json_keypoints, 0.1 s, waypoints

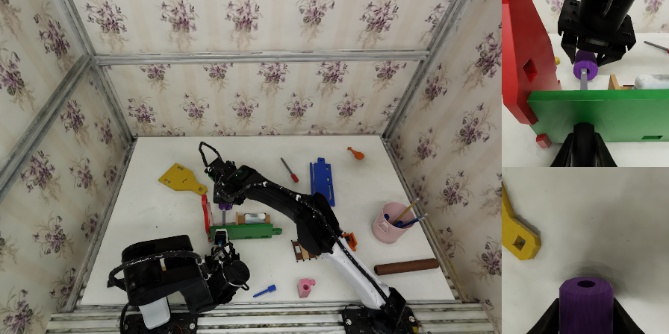R 405 139 40, 38 22 -90, 4 -97 -22, 47. L 237 138 44, 97 3 -26, 3 -100 0, 20. Camera -149 59 875, 64 -2 -77, -2 -100 0
{"right": {"points": [358.6, 112.1, 147.4, 403.2, 171.5, 47.3, 406.1, 106.3, 32.3]}, "left": {"points": [120.9, 134.4, 75.4, 237.3, 118.0, 44.1, 236.2, 157.7, 44.1]}}

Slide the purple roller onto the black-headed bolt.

{"right": {"points": [357.0, 111.9, 151.2, 403.9, 165.1, 50.8, 406.1, 113.1, 38.5]}, "left": {"points": [121.1, 133.7, 74.5, 237.5, 123.7, 43.8, 236.5, 151.2, 43.6]}}
